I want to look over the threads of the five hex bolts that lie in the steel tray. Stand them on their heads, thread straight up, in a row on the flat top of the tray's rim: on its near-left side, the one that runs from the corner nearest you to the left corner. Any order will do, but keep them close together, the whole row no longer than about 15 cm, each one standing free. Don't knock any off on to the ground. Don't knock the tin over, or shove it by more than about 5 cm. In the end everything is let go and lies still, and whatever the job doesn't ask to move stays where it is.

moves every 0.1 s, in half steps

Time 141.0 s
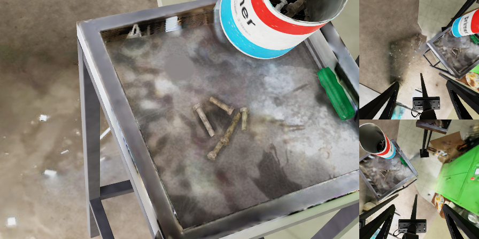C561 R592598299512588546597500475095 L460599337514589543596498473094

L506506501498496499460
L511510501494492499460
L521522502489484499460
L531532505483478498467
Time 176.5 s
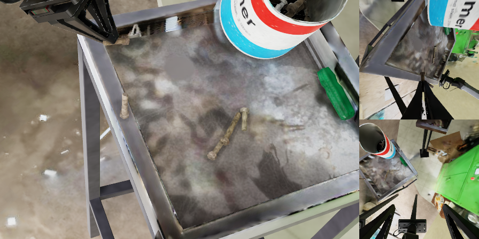C561 R592598299512588546597500475095 L500650359565572475566431471006

L480464508453428512495
L483462507454426511495
L488460505455426509495
L490460506453426508495
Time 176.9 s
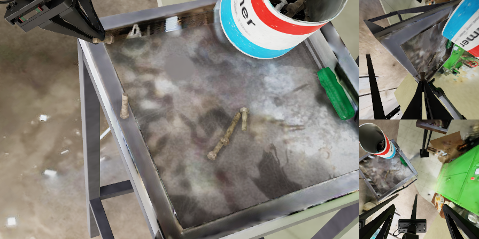C561 R592598299512588546597500475095 L496649358566572480575435513006

L496458509454426506495
L498458508454424506495
L503456504453424505495
L506452505452424503495
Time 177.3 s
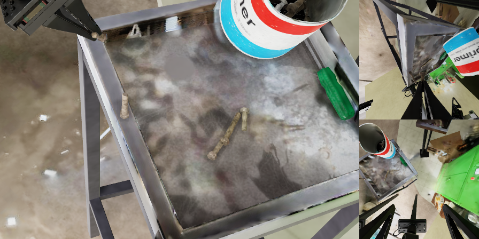C561 R592598299512588546597500475095 L495646357567573486567449554006

L509452504453424501495
L513456502451424500495
L515460496449424499495
L515462496450424497495
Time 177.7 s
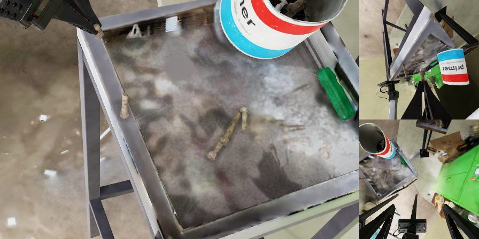C561 R592598299512588546597500475095 L495642357568573493542469585006

L521474490451428495495
L524482487451430495495
L528496485458440495495
L530506486462448495495
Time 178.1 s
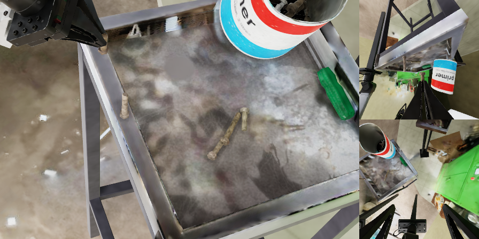C561 R592598299512588546597500475095 L498644352568573497512493599006

L529514488474462494495
L524518492485474495495
L517504502494486495495
L513488509501492494495
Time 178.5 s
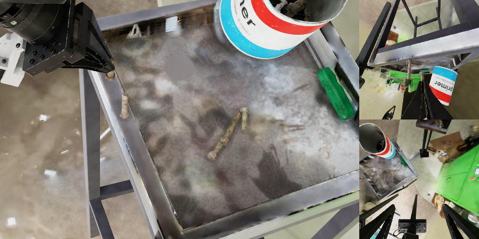C561 R592598299512588546597500475095 L500650349568573497499505600006

L511476514505496494495
L511478510505498494495
L510478507505500494495
L509478504504500496495
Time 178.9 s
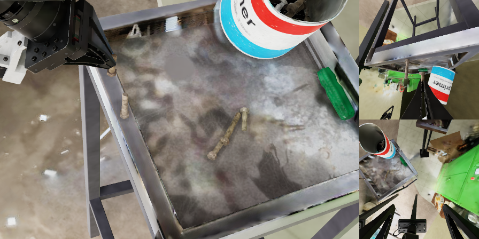C561 R592598299512588546597500475095 L500649350569573498497505600006

L510478503504500496495
L510478503504500496495
L510478503504502496495
L508478502504502496495
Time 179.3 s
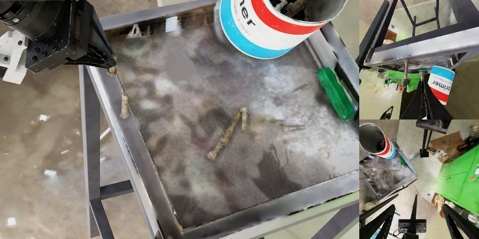C561 R592598299512588546597500475095 L500650350568573499497505600006

L508478502504502496495
L508478502505502494495
L508478502505502494495
L508478502505502494495
L514484498504504491495
L518488496504508488495
L519500489504508488495
L520510487503508490495
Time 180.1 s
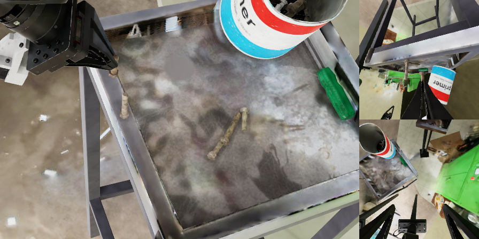C561 R592598299512588546597500475095 L501650350569572499498504600006

L517518488503506490495
L513518496506502492495
L513516502506502492495
L513512502506500492495
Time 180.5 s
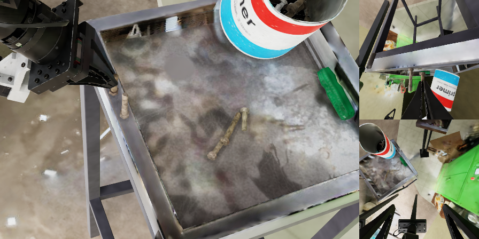C561 R592598299512588546597500475095 L501656347570572498499504600006

L513504506506500492495
L513504502504500493495
L508500502
L506500501501500498495
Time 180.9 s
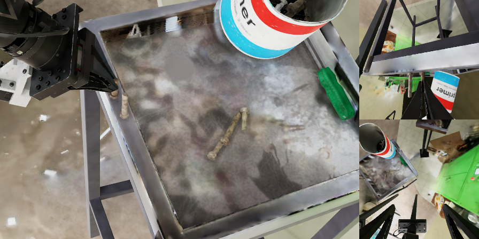C561 R592598299512588546597500475095 L501658347570571499498502600006

L506496501
L506494501
L506494501
L506494501
L506494501
L506494501
L504494500
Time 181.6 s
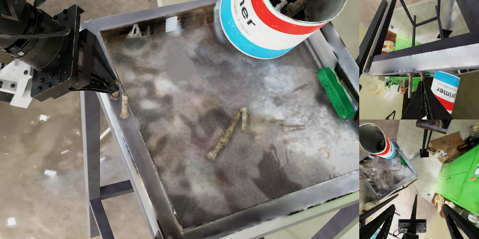C561 R592598299512588546597500475095 L502658347570571499498503600006

L504494502
L503494504
L503494504
L503494504
L503494504
L501494503
L501496503
L501496503
L501498503
L501500503
L501502503
L501502503
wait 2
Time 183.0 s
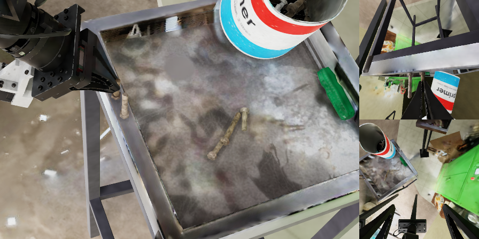C561 R592598299512588546597500475095 L502658347570571500498502600006

L502504501501500498519
L502504501501500498519
L501504498501500498515
L500504496
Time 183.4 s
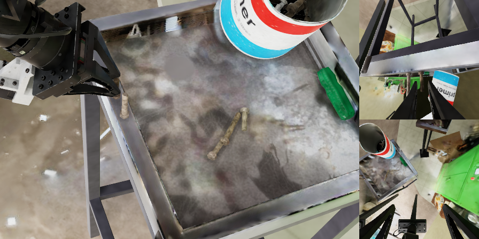C561 R592598299512588546597500475095 L502658348570571501498501600023

L500504496
L500502496
L500502496
L500502496
L500502496
L500502496
L500502496
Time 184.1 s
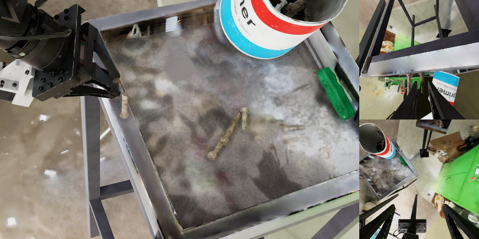C561 R592598299512588546597500475095 L502659347570571500498501600023

hold
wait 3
L502478501505500498500
L502458505513500496500
L502442505518500496500
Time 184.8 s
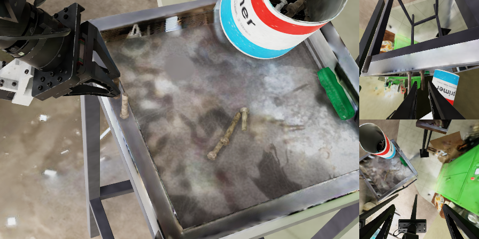C561 R592598299512588546597500475095 L502657347571571501498500600023

L502436505521500495500
L507446504522506500500
L511460501524510505500
L517476497531522513500
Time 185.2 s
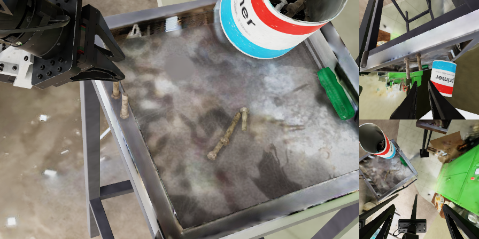C561 R592598299512588546597500475095 L504648347572569507501488599023

L521486499538530522500
L522490500548538529500
L525490504555542534500
L526486506560546537494
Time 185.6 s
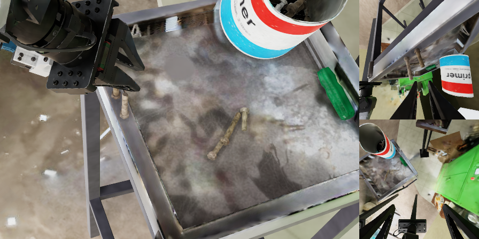C561 R592598299512588546597500475095 L509648344566575507523472593023

L524484510563548539494
L523486512563550539500
L521488513563552540500
L521490515563552540500
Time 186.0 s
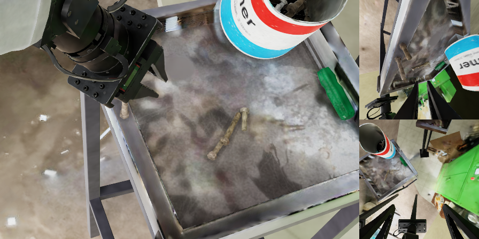C561 R592598299512588546597500475095 L515648342555583511551456574018

L521490515565554539500
L521492515565554539500
L524492519565554539500
L527494522565554539500
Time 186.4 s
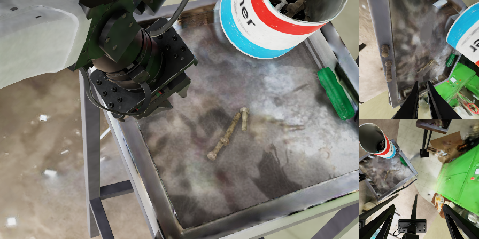C561 R592598299512588546597500475095 L520650339545588516577452543018

L529500523565554539500
L530508524563554540500
L530516524562554542500
L529528521560554546500
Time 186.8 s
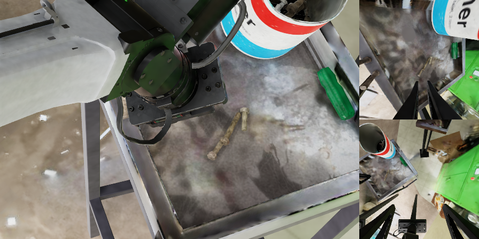C561 R592598299512588546597500475095 L526651338538589527591459506018

L529536519559554547500
L528538516557552547500
L529536519555548543500
L530534524549540536500
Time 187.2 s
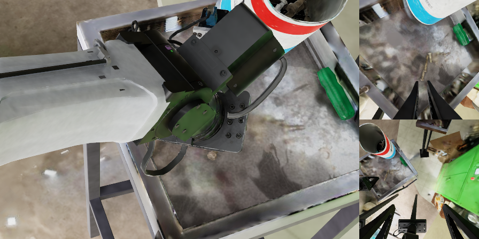C561 R592598299512588546597500475095 L531657335530589535594478476018

L531530527546534530500
L525526530536522522500
L521524530530514515500
L512512530522506509500
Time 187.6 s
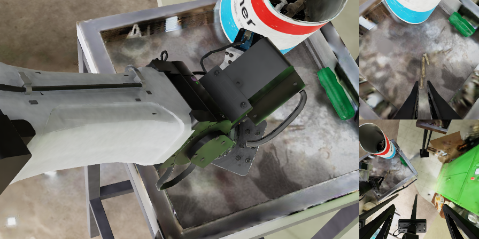C561 R592598299512588546597500475095 L535663336527586542591492459018

L506504528517502506500
L504500524515500505500
L503500521513500504500
L501500521512498504500
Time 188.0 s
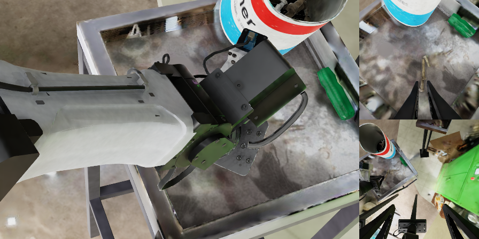C561 R592598299512588546597500475095 L536663337527585545590494457018

L502502519511498505500
L500502518511498505500
L500502518511498505500
L501502516509498504500
L501502516509498504500
L503502517509498504500
L501502516509498504500
L501502516509498504500
L501500516509498504500
L503500517510498503500
L508516533515498505500
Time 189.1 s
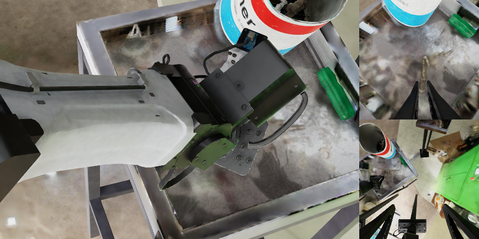C561 R592598299512588546597500475095 L536663337526585545590494458018

L514532547519496507500
L518538554519496507500
L520530555518494504500
L516516544514494503500
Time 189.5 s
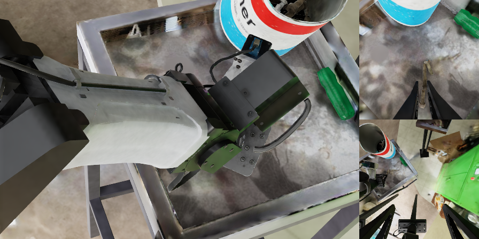C561 R592598299512588546597500475095 L538670340524584548591498458018

L508518533512496504500
L506508528513496502500
L501512525512496504500
L501504516506496501500
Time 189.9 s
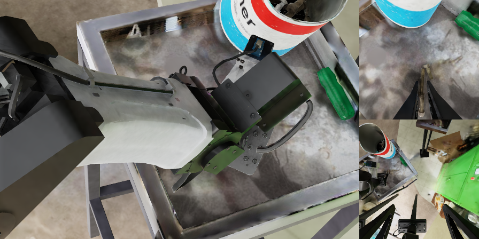C561 R592598299512588546597500475095 L539670342525583549591498458018

L499496506503496499500
L497496505
L496498507
L496498507
